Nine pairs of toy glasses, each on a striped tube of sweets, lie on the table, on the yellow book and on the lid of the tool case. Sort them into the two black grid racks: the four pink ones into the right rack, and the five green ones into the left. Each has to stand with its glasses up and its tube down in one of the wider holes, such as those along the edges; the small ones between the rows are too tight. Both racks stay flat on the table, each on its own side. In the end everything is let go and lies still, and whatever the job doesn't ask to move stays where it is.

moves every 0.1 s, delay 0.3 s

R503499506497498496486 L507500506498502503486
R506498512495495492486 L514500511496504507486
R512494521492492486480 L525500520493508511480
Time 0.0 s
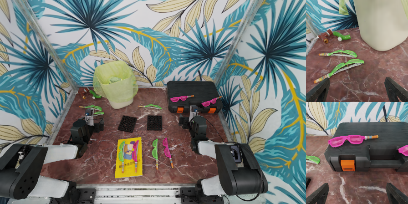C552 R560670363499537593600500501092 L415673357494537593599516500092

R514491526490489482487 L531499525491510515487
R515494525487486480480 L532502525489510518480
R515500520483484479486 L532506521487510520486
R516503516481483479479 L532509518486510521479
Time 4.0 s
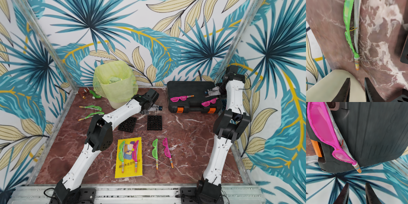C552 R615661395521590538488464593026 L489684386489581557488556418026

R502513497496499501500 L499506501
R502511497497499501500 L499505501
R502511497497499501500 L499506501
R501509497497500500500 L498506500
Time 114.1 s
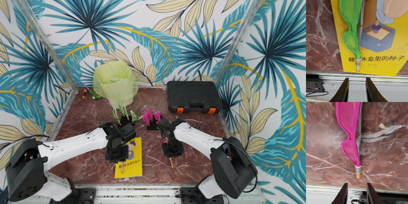C552 R531686301504598478599500517030 L463680294502598480599500511030

R496515502 L504520500
R496511503 L503515501
R497510502 L503514501
R498511502 L502513500
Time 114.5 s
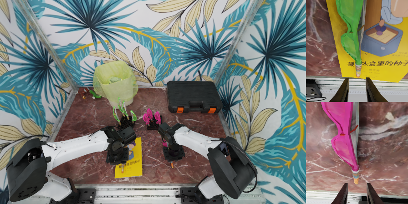C552 R532690299504597478598500518030 L464684293503598480599500512030

R499510500 L501512499
R499510500 L500512498
R499510500 L500512499
R499510499 L500513498
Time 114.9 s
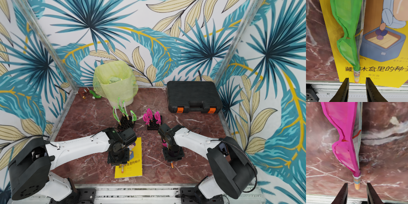C552 R532692299503598480598501518030 L464687293503598481599499513030

R499510499 L500512498
R499509499 L500511499
R499509499 L500510499
R500508499 L499509499
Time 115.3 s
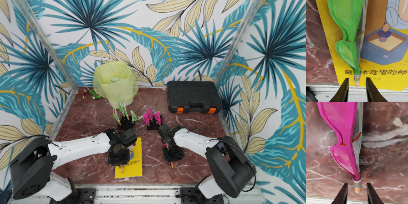C552 R532694299502598480598501518030 L464689293504598481599499513030

R500507499 L499508499
R499506499 L499507499
R500505499 L499507499
R500505499 L499507498
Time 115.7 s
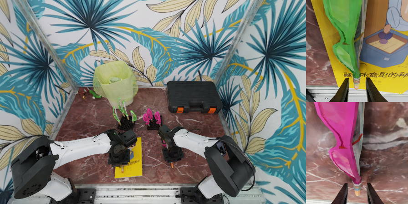C552 R531695299502598481598501518030 L465690293504598481599499513030

R500504499 L499505499
R499502500 L500503499
R499502499 L500502499
R499502500
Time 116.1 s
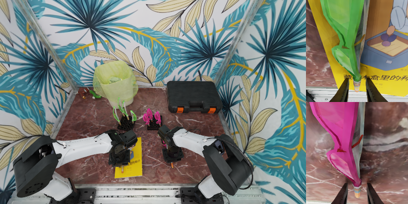C552 R531695299503598480598501518030 L465691293503598480599500513030

R500502500
R500502500
R500502500
R499502500499500500469 L500501499499500500470
R499502500499500500469 L499501499499500500470
R498502500499500500489 L495502498499500503489
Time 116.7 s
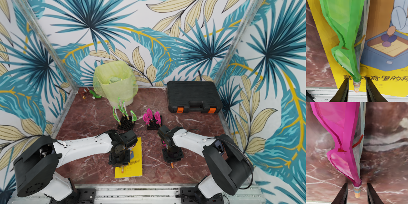C552 R531695299503598480598500518030 L465691293503598480599500513030

R498502500500500500491 L494501498499500503491
R498502500500500501491 L494501498499500503491
R498502500500500501491 L494501498499500503491
R496495503503500503491 L498489501502500498491
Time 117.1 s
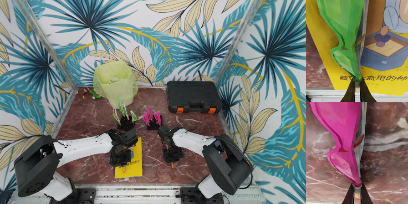C552 R532695299505598480598499519010 L466691293505598480599497513009

R493487507507500506491 L501478504506500494491
R491476513513501510491 L504468510511501488491
R490466518517501514491 L509460517516503482491
R495464523519501516491 L511461524520505479491
R501467525519501516491 L512468530522507478491
R508473528519501514491 L511475533523509479491
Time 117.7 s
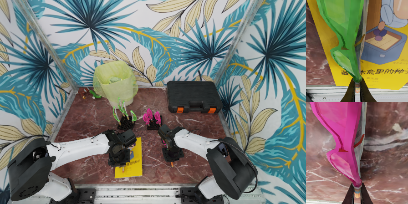C552 R530691301498599489598504519010 L466686293511598485599490512009

R510476531520499514491 L512476536524510479491
R509479537522497514491 L513475537526512478491
R508480541524496513491 L514473539528512477491
R503481546525495513491 L514473538529513477491
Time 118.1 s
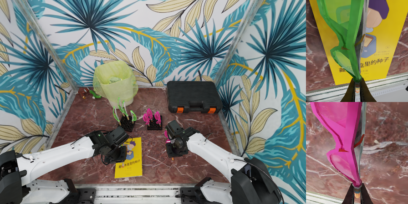C552 R532683307486599505598514517010 L466681298525597497597476506009

R499481551527494513491 L515472538529514477491
R495480556527493512491 L515471537529514477491
R492479559528492512491 L516469536530514477491
R490481549523493509491 L516469530526512481491
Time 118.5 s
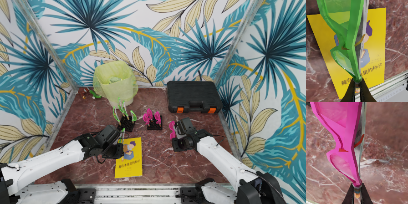C552 R537680319474593524596522519010 L465679306541590514591461490009

R490481548523493509491 L517467530527511481491
R489480550523493510491 L516466532528511480491
R491481547521494509491 L513468529526510482491
R491479550521493510491 L513465531527510482491
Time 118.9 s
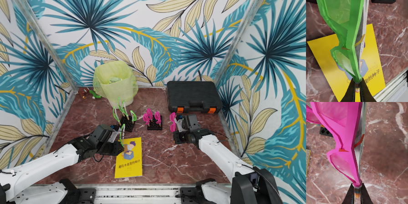C552 R535678332465585539593525528010 L465678312553582523584452476009

R489475554523493510491 L514462532529510481491
R490472553523493510491 L513464531528509482491
R490466558525492511491 L512464531529509483491
R490462561527492511491 L512463533530510483491
